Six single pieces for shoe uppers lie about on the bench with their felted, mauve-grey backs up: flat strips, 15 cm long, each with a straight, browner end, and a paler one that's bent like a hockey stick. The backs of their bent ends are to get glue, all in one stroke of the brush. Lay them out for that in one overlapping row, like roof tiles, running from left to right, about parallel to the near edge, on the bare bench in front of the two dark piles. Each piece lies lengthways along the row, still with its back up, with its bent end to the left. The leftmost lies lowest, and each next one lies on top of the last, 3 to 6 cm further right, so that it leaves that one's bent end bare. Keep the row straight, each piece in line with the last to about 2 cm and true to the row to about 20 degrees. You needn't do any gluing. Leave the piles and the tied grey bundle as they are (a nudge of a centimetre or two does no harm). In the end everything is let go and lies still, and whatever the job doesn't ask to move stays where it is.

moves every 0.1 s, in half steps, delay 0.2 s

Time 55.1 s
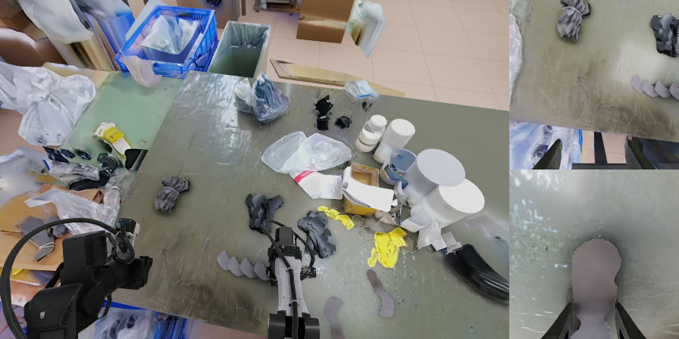C557 R520738293500600497496497400037 L428667291504587550600499493055

R500490502500500500511
R500484502
R507462504502496500506
R515442511506492499506
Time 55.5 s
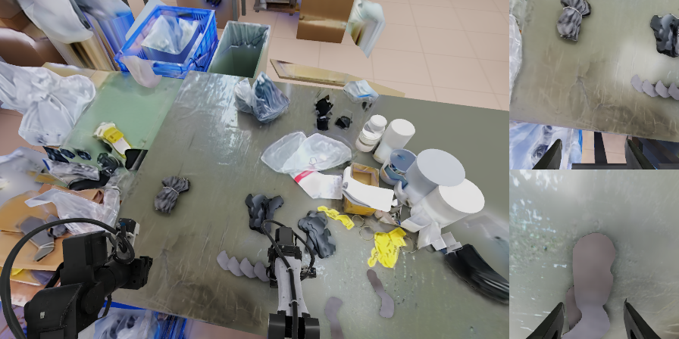C557 R520738292500600495496495400053 L428667291504587550600499493055

R559438515510464500500
R599446511512438499500
R636468501510412500500
R645480496508392498500
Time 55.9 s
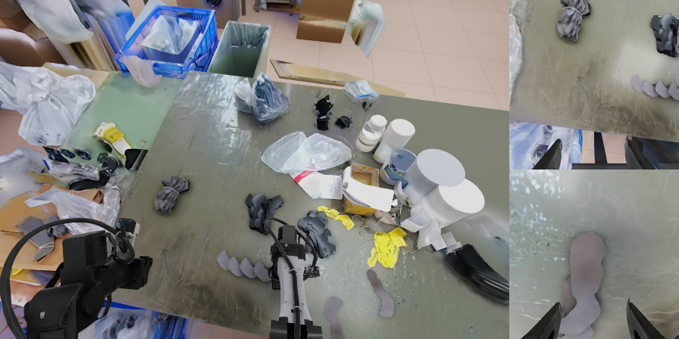C557 R526731291499600495505495400059 L428667291504587550600499493055

R649486493506380499500
R650496493502374500500
R651506487498370499500
R651510487498370499500
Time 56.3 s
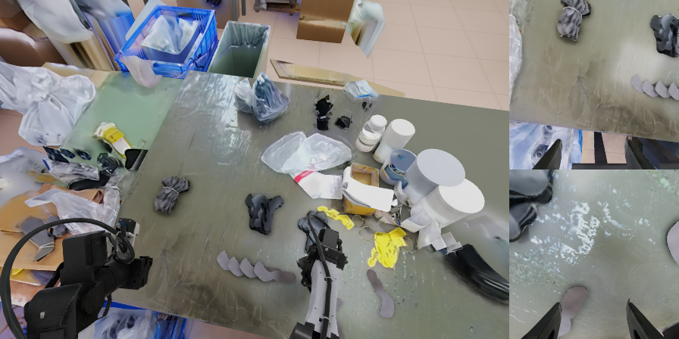C557 R550728289500600500550500413059 L428667291504587550600499493055

R651506487500368498500
R653506486500370498500
R654508484500370498500
R656510481500372498500
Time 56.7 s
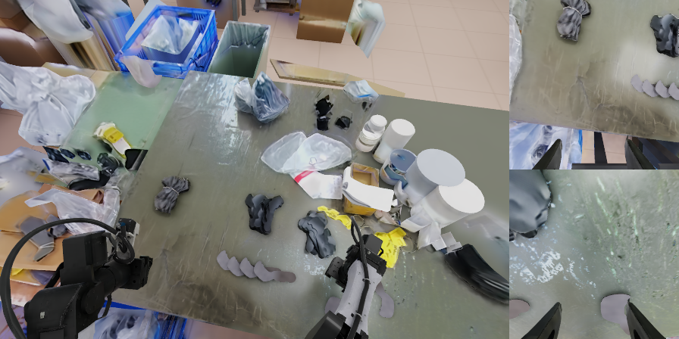C557 R574728286499600500589501455059 L428667291504587550600499493055

R646516482500378498500
R637522482500384498500
R598538487498408499500
R566552491498432499500
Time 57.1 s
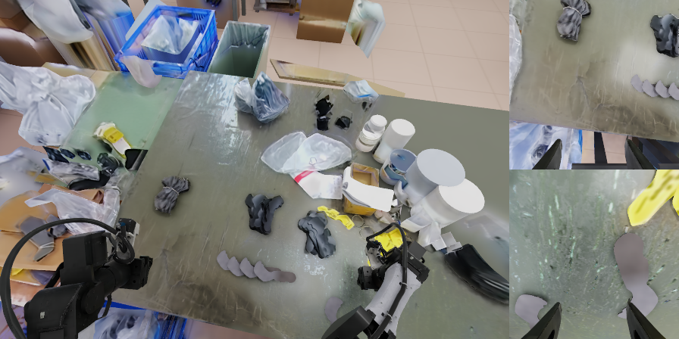C557 R598728283500600501600500509059 L428667291504587550600499493055

R533542492498458500500
R522528497498476500500
R516514500500486498500
R516512500501492498500
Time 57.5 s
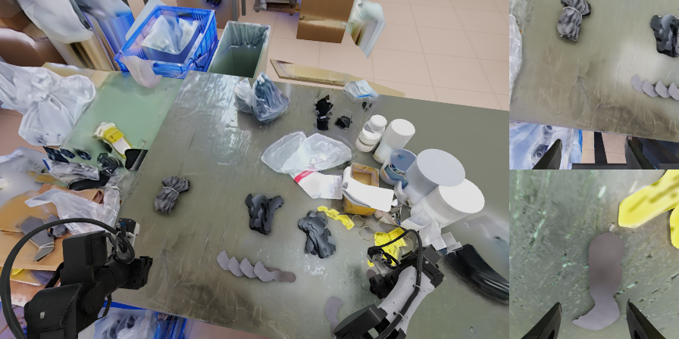C557 R604733281498600500594501534059 L428667291504587550600499493055

R514514499
R512514497
R509514496
R509510496
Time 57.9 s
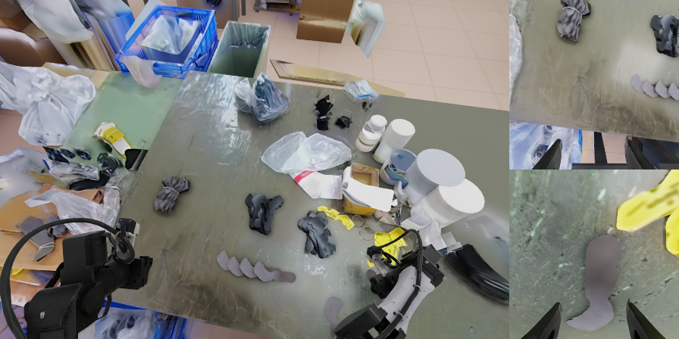C557 R605734282500600501593500538059 L428667291504587550600499493055

R508504498
R504498501
R502498501
hold
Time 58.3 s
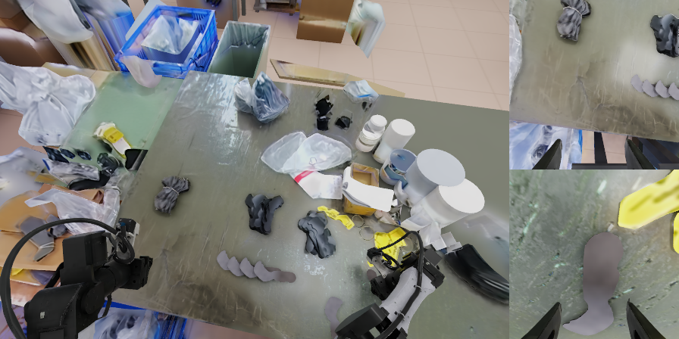C557 R606735281499600500593501538059 L428667291504587550600499493055

hold
R501510498
R505522495500502500500
R500536492
R493546487495502505500
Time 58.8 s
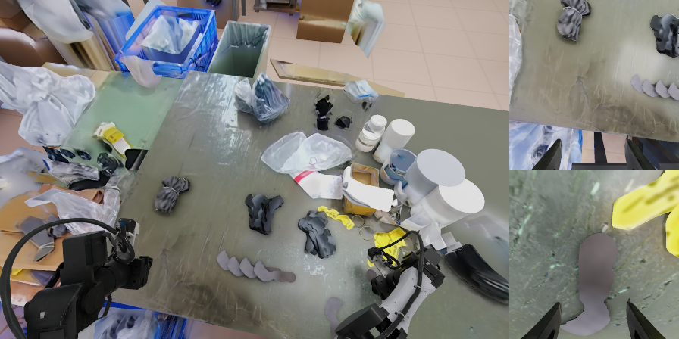C557 R608735282502600502593498538059 L428667291504587550600499493055

R484544485494502510500
R482534486494500510500
R483522490496500507500
R485516489495500505500
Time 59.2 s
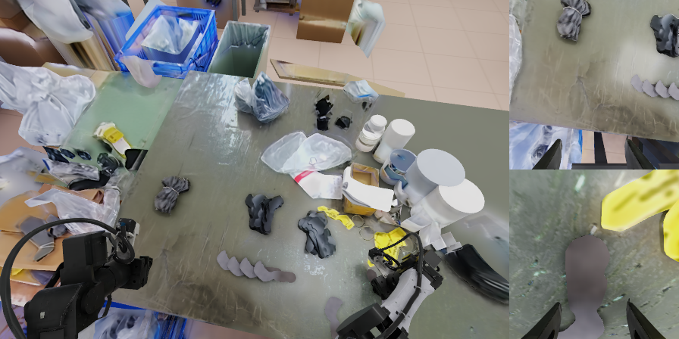C557 R609739282502600502593498537059 L428667291504587550600499493055

R485516489495500505500
R486516491495500505500
R488512495
R493506496
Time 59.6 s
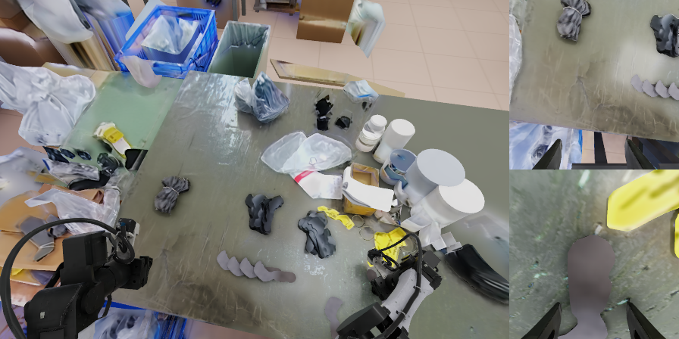C557 R608740281500600501593499537059 L428667291504587550600499493055

R493506497
R493508497499500502482
R493508497499500502482
R491506496499500504478
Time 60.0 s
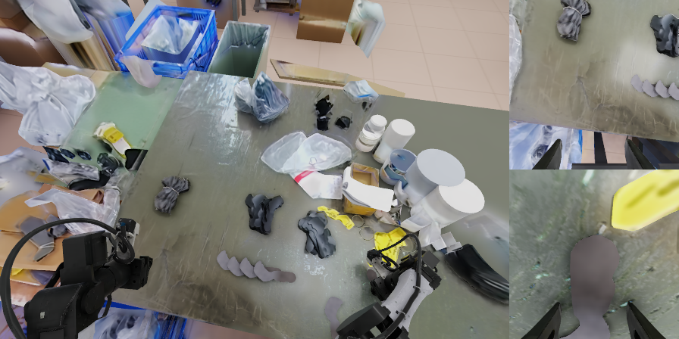C557 R608740281501600501593499537046 L428667291504587550600499493055

R491506496499500504485
R491506496499500504491
R491506496499500504491
R491506496499500504491
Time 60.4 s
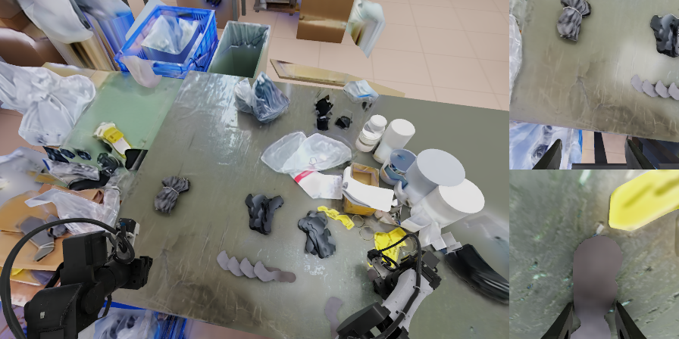C557 R608740281501600501593499537037 L428667291504587550600499493055

R491506496
R491506496
R491506496
R491506496
R491506496
R495480497499502502490
R500456498500502500490
R469436507501526498490
R450418522506550490490
R408422526506582490490
R382426538509602486490
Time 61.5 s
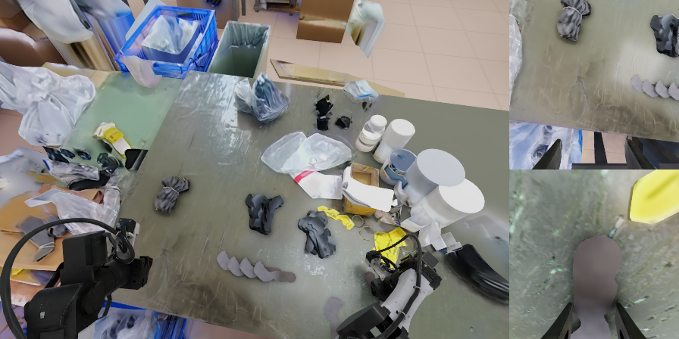C557 R602739278495600497596506528037 L428667291504587550600499493055

R370442541509616486490
R366454534508626490490
R367462530506632490490
R368464532508634490490
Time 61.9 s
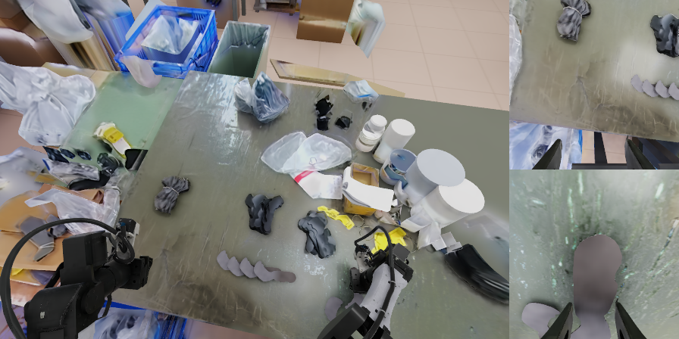C557 R579734282498600496598502482037 L428667291504587550600499493055

R368462533508636490490
R368464533510636489490
R369466535510638489490
R366468534510638491490
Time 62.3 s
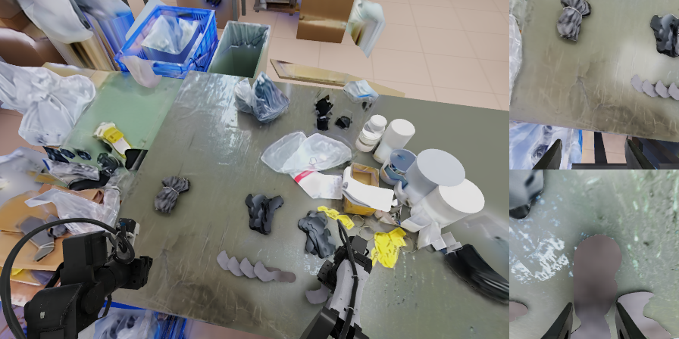C557 R555734285499600493571496430037 L428667291504587550600499493055

R384480532511626493490
R402494529511614493490
R440506525511584495490
R467512518512558497490
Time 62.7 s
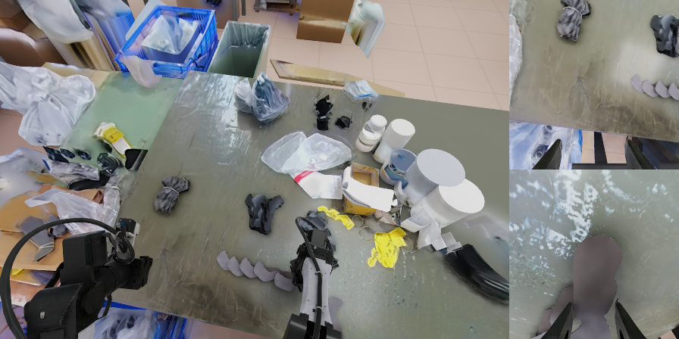C557 R533735289499600493517493402037 L428667291504587550600499493055

R489506515510534498490
R493500514508520498490
R495494515508510498490
R495492514508504498490
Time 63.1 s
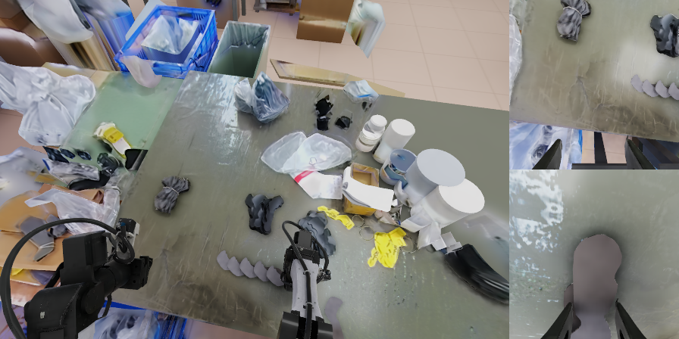C557 R531738290500600494499494400037 L428667291504587550600499493055

R495490514506502499490
R495488514506502499490
R495488515506502499490
R495488515506502499490
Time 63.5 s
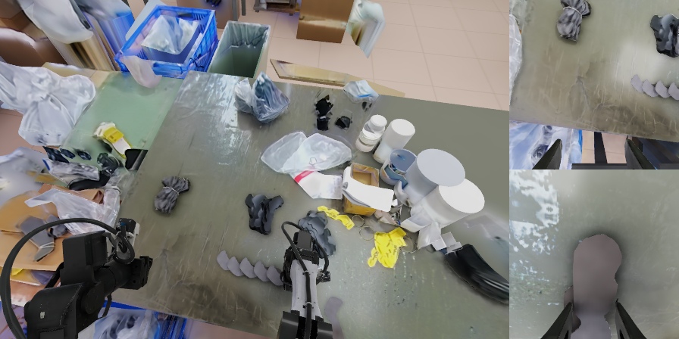C557 R531739290500600494497494400037 L428667291504587550600499493055

R497488515506500499490
R501488512506500499490
R501488512506500499490
R503488512506500499490
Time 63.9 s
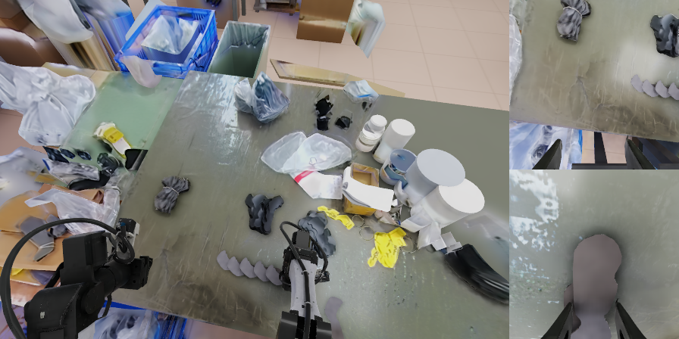C557 R530739290500600494497494400037 L428667291504587550600499493055

R503488512
R503488512
R502490508
R501494504
R500496502
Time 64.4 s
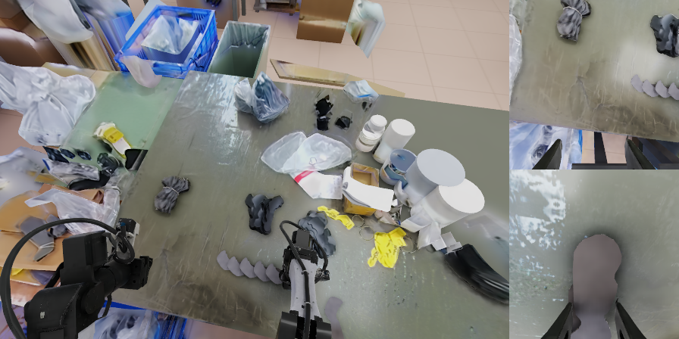C557 R530738291500600496497496400037 L428667291504587550600499493055

hold
hold
hold
R500498500500500500518
R500496500500500500518
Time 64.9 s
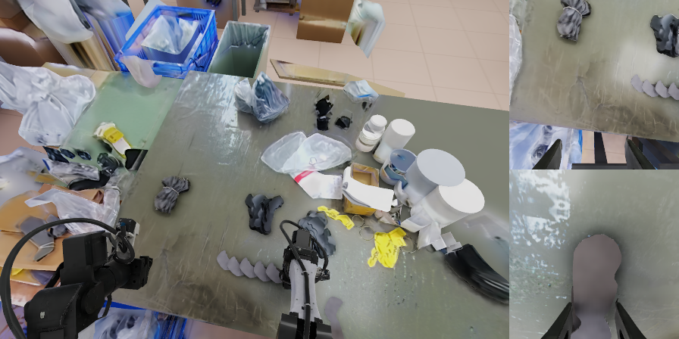C557 R530738291500600497497497400037 L428667291504587550600499493055

R500492500500500500511
R500488498
R504468493500504500506
R507452486498510500506
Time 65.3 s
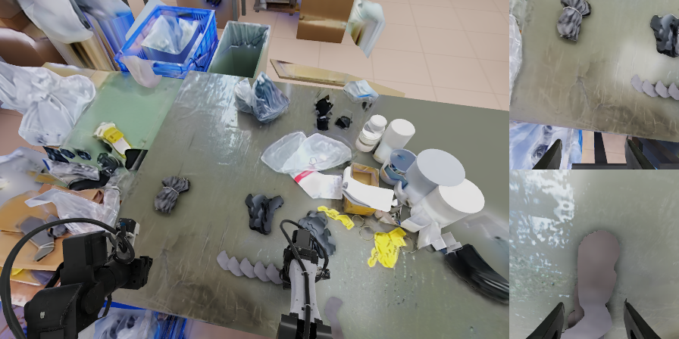C557 R530736292501600498497498400053 L428667291504587550600499493055

R537456458500542500500
R566468433502572500500
R593490398496598501500
R594512375491612506500
